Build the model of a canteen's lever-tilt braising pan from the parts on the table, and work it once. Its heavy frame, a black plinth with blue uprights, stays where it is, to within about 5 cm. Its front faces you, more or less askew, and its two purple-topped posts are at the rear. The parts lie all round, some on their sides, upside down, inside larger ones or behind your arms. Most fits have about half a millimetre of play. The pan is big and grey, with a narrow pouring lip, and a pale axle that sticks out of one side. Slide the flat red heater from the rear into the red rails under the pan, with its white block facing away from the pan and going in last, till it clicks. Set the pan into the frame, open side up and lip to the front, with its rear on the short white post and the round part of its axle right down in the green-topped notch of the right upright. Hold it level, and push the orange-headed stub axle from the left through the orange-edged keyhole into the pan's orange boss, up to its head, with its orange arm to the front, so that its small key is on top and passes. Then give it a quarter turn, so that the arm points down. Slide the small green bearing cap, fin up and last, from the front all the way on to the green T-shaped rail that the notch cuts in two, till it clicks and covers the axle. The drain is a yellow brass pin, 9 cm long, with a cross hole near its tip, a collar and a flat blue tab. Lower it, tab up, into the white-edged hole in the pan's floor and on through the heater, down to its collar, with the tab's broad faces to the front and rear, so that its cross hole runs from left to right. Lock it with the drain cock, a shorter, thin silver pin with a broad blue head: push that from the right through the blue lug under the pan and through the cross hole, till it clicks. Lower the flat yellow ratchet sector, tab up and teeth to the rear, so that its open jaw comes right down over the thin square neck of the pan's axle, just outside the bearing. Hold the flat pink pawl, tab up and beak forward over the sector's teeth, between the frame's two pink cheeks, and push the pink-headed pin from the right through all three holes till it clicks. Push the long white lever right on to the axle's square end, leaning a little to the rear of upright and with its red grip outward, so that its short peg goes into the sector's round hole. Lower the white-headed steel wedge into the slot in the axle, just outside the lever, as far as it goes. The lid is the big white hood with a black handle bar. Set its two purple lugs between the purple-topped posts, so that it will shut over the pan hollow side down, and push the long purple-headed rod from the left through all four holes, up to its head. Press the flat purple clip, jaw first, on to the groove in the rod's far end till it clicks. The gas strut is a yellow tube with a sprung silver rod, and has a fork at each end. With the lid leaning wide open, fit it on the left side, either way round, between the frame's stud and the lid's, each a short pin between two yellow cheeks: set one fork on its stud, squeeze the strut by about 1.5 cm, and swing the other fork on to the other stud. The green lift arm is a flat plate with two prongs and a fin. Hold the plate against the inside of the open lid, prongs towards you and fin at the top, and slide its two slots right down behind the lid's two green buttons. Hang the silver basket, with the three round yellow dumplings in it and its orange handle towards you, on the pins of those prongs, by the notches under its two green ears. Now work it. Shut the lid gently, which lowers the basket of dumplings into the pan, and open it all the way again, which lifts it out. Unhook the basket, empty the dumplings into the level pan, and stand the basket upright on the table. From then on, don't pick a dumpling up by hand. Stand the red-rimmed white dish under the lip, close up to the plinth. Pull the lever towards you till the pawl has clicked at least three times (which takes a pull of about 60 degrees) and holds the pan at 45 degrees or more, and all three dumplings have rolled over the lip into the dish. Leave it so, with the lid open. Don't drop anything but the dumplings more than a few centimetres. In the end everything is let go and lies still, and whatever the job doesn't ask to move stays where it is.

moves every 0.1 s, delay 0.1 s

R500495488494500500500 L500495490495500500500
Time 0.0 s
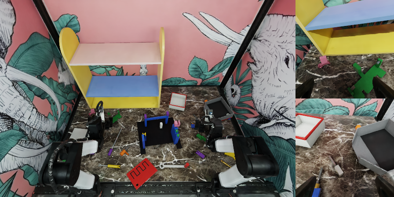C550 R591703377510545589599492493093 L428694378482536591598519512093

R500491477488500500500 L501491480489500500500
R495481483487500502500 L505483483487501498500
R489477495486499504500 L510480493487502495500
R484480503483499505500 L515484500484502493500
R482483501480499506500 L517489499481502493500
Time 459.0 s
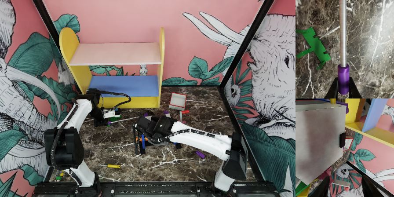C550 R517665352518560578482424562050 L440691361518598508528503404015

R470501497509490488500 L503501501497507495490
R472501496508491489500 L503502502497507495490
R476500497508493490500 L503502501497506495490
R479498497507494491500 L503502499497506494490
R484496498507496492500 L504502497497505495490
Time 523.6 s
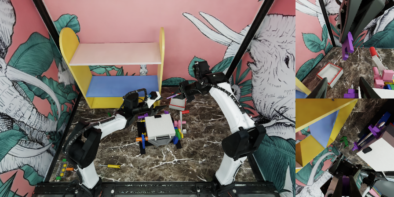C550 R533647378432570523539561431009 L523659377592513536534513407050

L493506490470501504500
L492505488470500504500
L491505487470500504500
L490504485470499504500
L490503485470499503500
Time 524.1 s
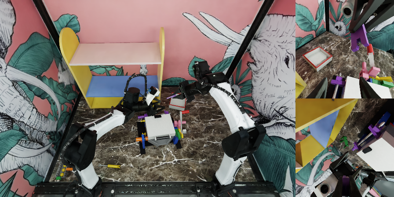C550 R533647378432570523539561431009 L520663375590532530538477410050

L489502483470498503500
L488501483471498503500
L488500482471498503500
L488499482472498503500
L489499482472497503500
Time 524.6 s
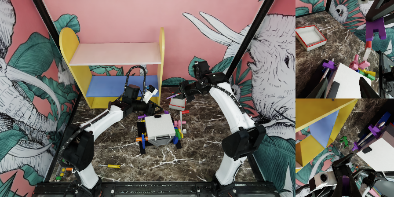C550 R533647378432570523539561431009 L516664371586546521545450426050

L490500483472497503500
L493501486479498502500
L493503488479498501500
L494507489478498502500
L495506491480499501500
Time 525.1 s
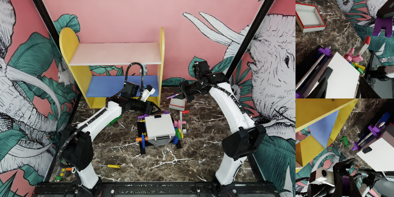C550 R533647378432570523539561431009 L513664367583554514551436442050

L495508493478498502500
L494512493475497503500
L496512494479498502500
L498511494485499501500
L500508494491501499500
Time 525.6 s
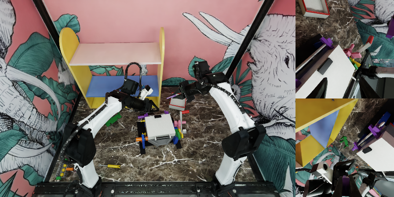C550 R533647378432570523539561431009 L511664366580559507556428460050

L501506496494502499500
L502504497496502498500
L502504498497502498500
L502503500498502498500
L501503500
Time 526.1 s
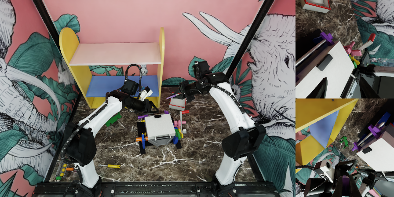C550 R533648378432570523539561431009 L511666365580559503556425464050

hold
hold
hold
hold
hold
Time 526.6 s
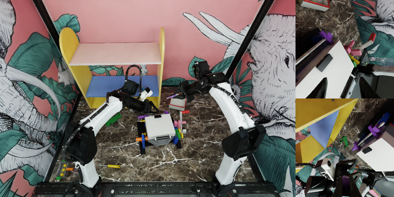C550 R533648378432570523539561431009 L511666365581559501555424465050

L498501500493498502500
L495504500485496503500
L494505503480494504500
L492509502476493505500
L492510500475492506500
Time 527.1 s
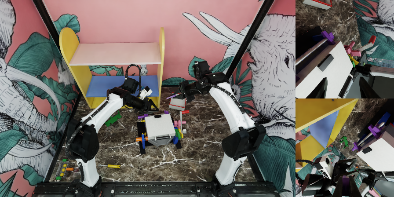C550 R533648378432570523539561431009 L510666367580560498557422474050

L492509499474492506500
R501507503504497494492 L494507496480494504500
R502514507509493488492 L496505494486496503500
R503521511512489483492 L497505492491498502500
R501526513512486480492 L499503494494498501500
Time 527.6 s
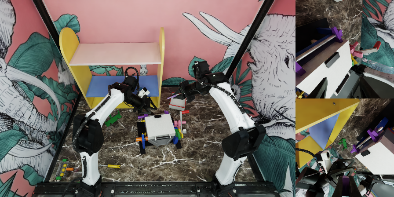C550 R534649379435572525544562435009 L508668368578562491562422493050

R500531516512484478492 L500502496495499501500
R500537517510484476492 L500502496496499501500
R501540516509483476492 L500502497497499501500
R501538515508483476492 L500502498
R502535515508482476492 L500502499
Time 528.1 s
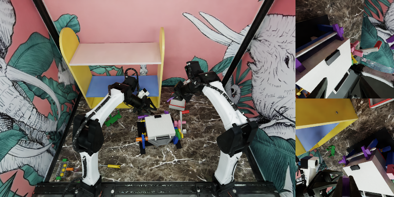C550 R534656383449582527570557457009 L508668367578562490562422497050

R502534515508481476492 L500502499
R502534513507481476492 L500502499
R502535512506481476492 L500502499
R502535511505481476492
R502534511505480476492
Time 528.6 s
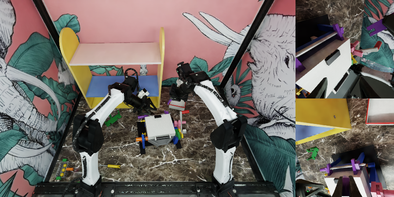C550 R533664387465589528590540482009 L508668367578562490562422498050

R500534511504481477492
R498533510502482479492
R498528508501487484492
R500525505500492489492
R501523503500496493492
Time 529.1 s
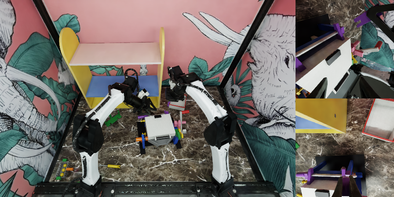C550 R532671390479593529598521505009 L508669367577562490563422498050

R501524500498499495492
R501521498498500497492
R499514497
R499511497
R499506496501500499492
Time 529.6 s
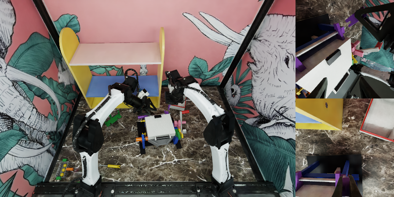C550 R533679389483595525599516506009 L508669367577562490563422498050

R499503496
R499500498
hold
hold
hold
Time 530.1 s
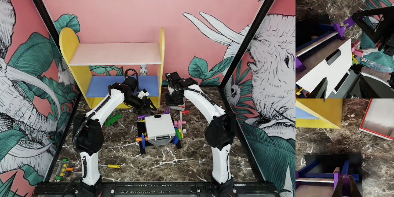C550 R533680388483595526599515507009 L508669367577562490563422498050

hold
hold
hold
hold
hold
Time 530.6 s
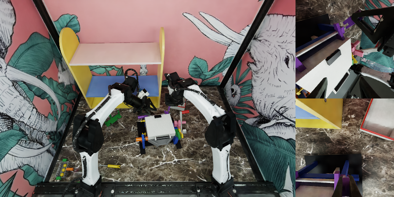C550 R533680388484595527599515507009 L508669367577562490563422498050

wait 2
R500502498
R501504496500500499492
R501505495
R501504495501500498492
R500501498
hold
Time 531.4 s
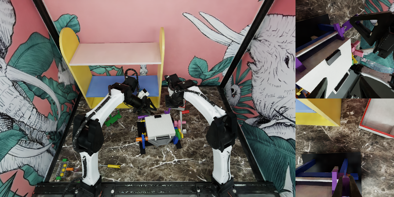C550 R534681386485595526599513508009 L508669367577562490563422498050

R500499502
hold
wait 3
R498501500501500499492
R496501499502499498492
R497505497
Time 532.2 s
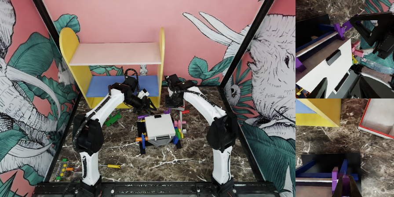C550 R533681386487595528599512508009 L508669367577563490563422498050

R498508494
R503507496500499498492
R506503500501498497492
R508501502501498497492
R504501500501496492492
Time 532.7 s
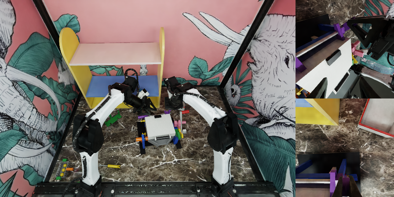C550 R534683384488595529599510508009 L508669367577563490563422498050

R501502498502494488492
R502501499501494487492
R500502499501494489492
R498505499499495491492
R498511498497495492492
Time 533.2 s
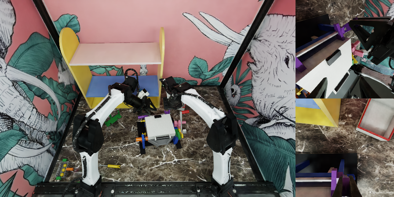C550 R533681384494594533599501513009 L508669367577563490563422498050

R498511499497496493492
R499512501497497495492
R499514501496498496492
R500515501496498496492
R500515501496498496492
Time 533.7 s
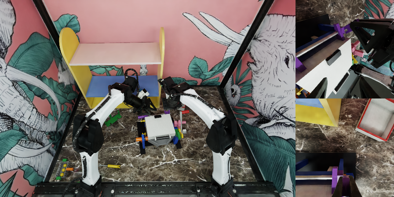C550 R532680384497594534599498515009 L508669367577563490563422498050

R500513500496498497492
R500507499498499498492
R499502499
hold
hold
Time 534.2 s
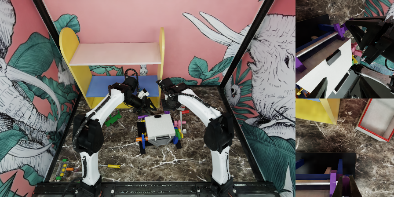C550 R532684384499595531598495517009 L508669367577563490563422498050

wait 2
R500503496498500500492
R500506494497500499492
R501508493495500499492
R501510491494500498492
R501512489494500498492
R501514488493500498492
R502514488493500498492
R501514488493500499492
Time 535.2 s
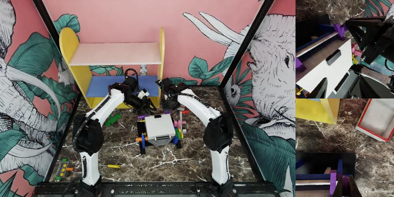C550 R532684384500595531598494517009 L508669367577563490563422498050

R502514488493500499492
R502514488493500499492
R502514488493500499492
R502514488493500499492
R502513489494500499492
R501508491495500499492
R501508491495500499492
R502508491495500499492
R502508492495500499492
R502508492495500499492
R501508492495500499492
R501508492495500499492
R502508492495500499492
R501508492495500499492
R501508492495500499492
R502504497498500499492
R502500503500501500492
R502500503500501500514
R501500502500501500510
R501500502500501500508
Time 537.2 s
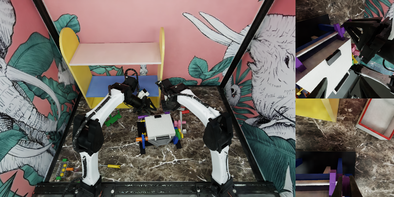C550 R533685383501596529598494517014 L508669367577563490563422498050

R500498505
R500498505
R500498505
R500498505
R500498505
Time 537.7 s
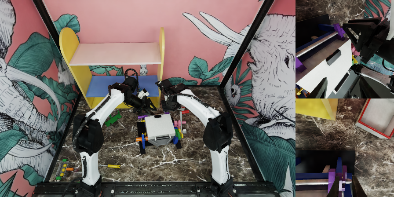C550 R533686383502596528598493517019 L508669367577563490563422498050

R500498505
R500498505
R500498505
R500498505
R500498505
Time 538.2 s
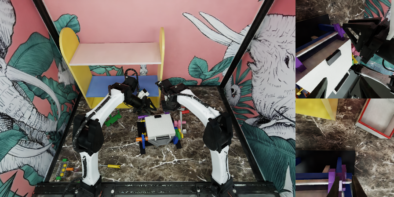C550 R533686383502596528598493517019 L508669367577563490563422498050

R500498505
R499498505
R499499504
R498498504
R498499504
R498499504
R499499503
R499499503
R499499503
R499499503
R499499502
R499499502
R499499502
R499499502
R499499502
R499499502
R499495498500499500500 L486497503506499502500
R501491493499499499500 L471494506512498504500
R504487490 L468493506514498505500
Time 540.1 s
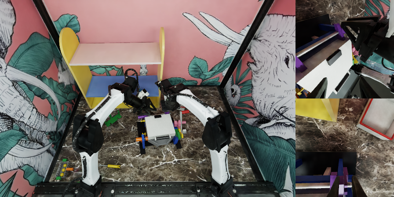C550 R532687384501596529598494517019 L506670367576564491564423497050

R505481488 L461487507517497506500
R504474487499499498500 L460486505518497506500
R504470486 L456488503518496507500
R503473487 L466491504514497506500
R500473484502494496500 L466492503514497507500
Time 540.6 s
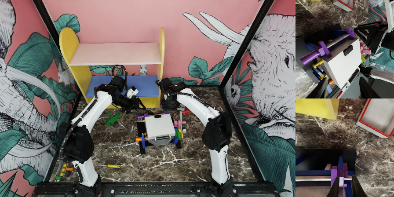C550 R532683382501596527598494517019 L491665368572569506569428488050

R497472481503489494500 L464494501514497508500
R494467479506485492500 L456495498515496509500
R498466484507488493500 L466493501513497507500
R500462483508487493516 L467492499514497508500
R502457481510486493516 L465495497514497510500
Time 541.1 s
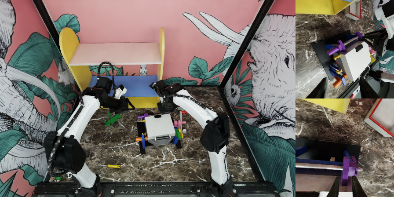C550 R527683377503597525595489529022 L477662367566572521575437482050

R500453478511484493509 L458498493514496511500
R498453473511482492500 L453496493515494513500
R500458472510481491500 L453495491516495514500
R503464473509482490500 L456497490515495514500
R504469475509483490500 L456500489514495515500
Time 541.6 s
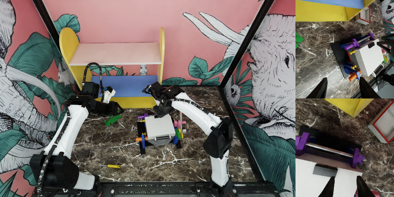C550 R522675370503594533587481546034 L462661362554576536584450478050

R504471476510483491500 L456502488513495516500
R504473477511483492500 L459502488512495516500
R503473477511483492500 L459503486511495517500
R502472479512482493500 L459504484511495518500
R502472481512483494500 L461505484510495517500
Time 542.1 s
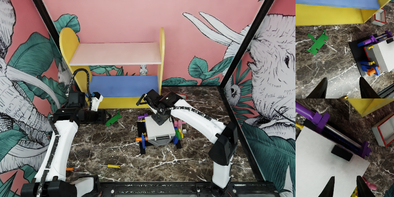C550 R519673359505592538570470564034 L445662353535578551594471480050

R504474479512483493500 L462506482509494517500
R504474479513482493500 L462507480508493517500
R505475481512484494500 L467507483507494515500
R505475479513482493500 L469507482506494515500
R505476477514480492500 L470508483505494515500
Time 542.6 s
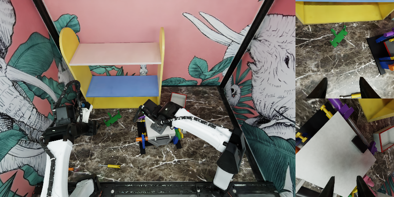C550 R517673351503590544554461575034 L433665344518578560598488486050

R506478473515478491500 L478507489504495511500
R506478472515477491500 L486502496503497508500
R508478475515477491500 L492499503502499505500
R509478476516477491500 L494499506501500503500
R510480477516477491500 L495499506
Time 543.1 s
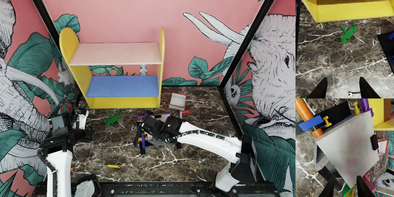C550 R517674337499584554521448583034 L428667339508577563599498490050

R511482477517477491500 L495499505
R511485479516478492500 L496498504
R511487481514480493500 L497498503
R509485488512486496500 L498499502
R508487500510492499500
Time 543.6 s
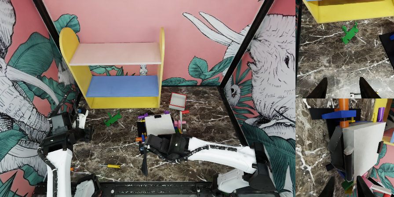C550 R519676326492579561491439579034 L427667340506577563600500490050

R507489509508496501500
R508492512507498501500
R507491512507499502500
R507490511506500502500
R507489510506500503500
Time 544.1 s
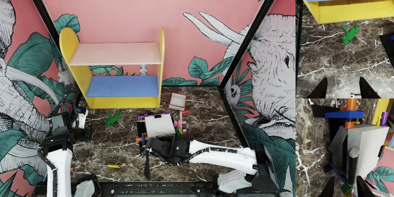C550 R519679328491578562487437577034 L426667340506577563600500490050

R507489510506500502500
R508491510505500502500
R507489508505500502500
R507487506505501502500
R506486504504500502500
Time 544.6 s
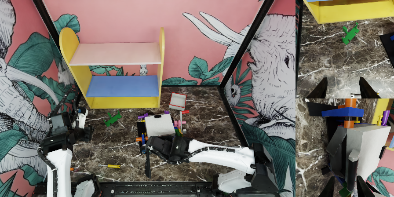C550 R519681330491577563487436576034 L426667340506577563600500490050

R507485503504500502500
R507486503504500502500
R507486503504501502500
R507487503504501502500
R506490503503501501500
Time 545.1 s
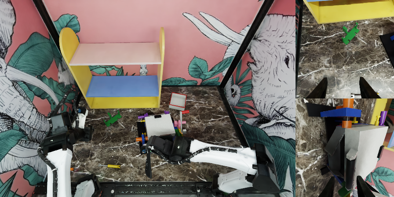C550 R520678330489576565488435575034 L426667340506577563600500490050

R504495502
R503499501
hold
hold
hold
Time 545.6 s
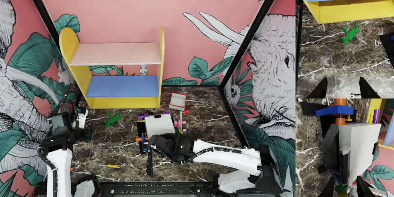C550 R520677331489574566489433573034 L426667340506577563600500490050

hold
hold
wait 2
R499505504
R498508507
R498511510
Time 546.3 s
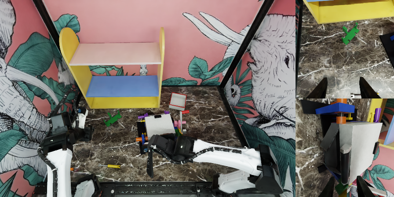C550 R521677331490574566488433574034 L426667340506577563600500490050

R495511509
R493509506
R492509505
R492510505
R493512506500499501500
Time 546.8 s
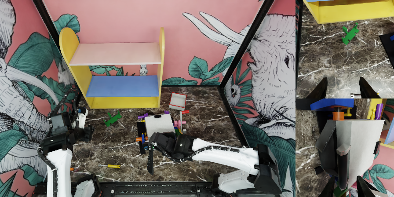C550 R522679334491574567489432573034 L426667340506577563600500490050

R492513505
R492510503
R493507502
R493505502
R494505501
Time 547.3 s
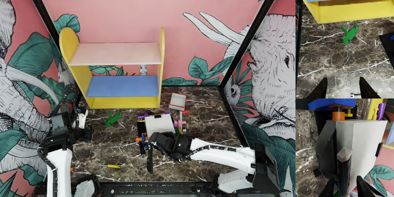C550 R521681336491573568488432572034 L426667340506577563600500490050

R495505501
R495505500
R496505500
R497504499
R498502499
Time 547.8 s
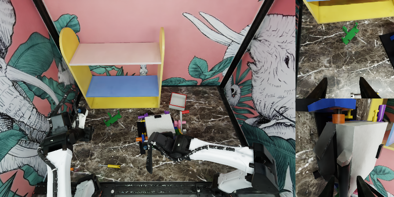C550 R520682336491573567488432572034 L426667340506577563600500490050

hold
hold
hold
hold
R500500500500500500466
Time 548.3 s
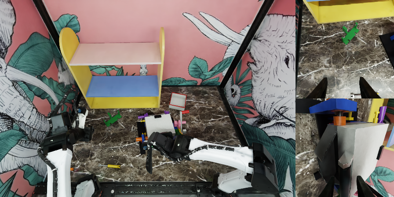C550 R520682336490574567488432573034 L426667340506577563600500490050

R500500500500500500466
R500500500500500500486
R500499501500500500486
R500499501500500500486
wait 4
R502490502499499498490
R505481503498499496490
R503468508499499496490
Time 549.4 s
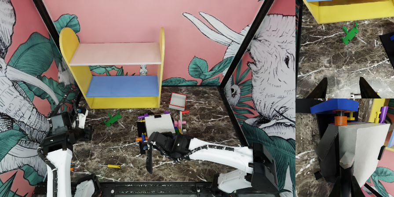C550 R520682336490575566488434574015 L426667340506577563600500490050

R502459513500499497490
R501457518500498497490
R500458521500498497490
R498462525500498497490
R497465528500498498490
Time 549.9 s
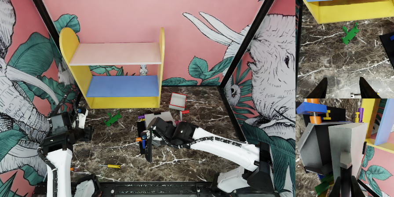C550 R519665344490575566488434574015 L426667340506577563600500490050

R496470530500498498490
R496473532499497498490
R495477534499497498490
R495480535498497498490
R496489522498497498490
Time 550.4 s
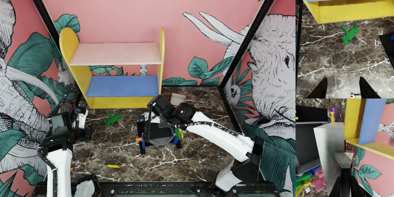C550 R516652359489573567488432573015 L426667340506577563600500490050

R496492522498498498490
R496494521498498498490
R496494520
R497495519
R498497514498498499490
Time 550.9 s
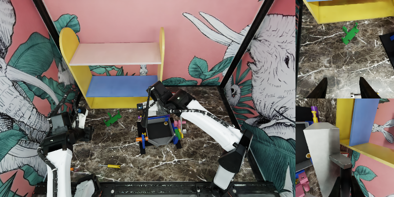C550 R515649369490573567488432573015 L426667340506577563600500490050

R498497514
R498498512499499500490
R498498510
R498498508
R498498507500500500490
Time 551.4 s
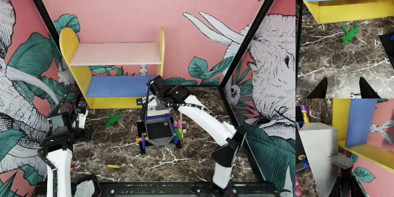C550 R514648376489574567488433573015 L426667340506577563600500490050

R499498506
R499498506
R498498508
R499498506
R499498502
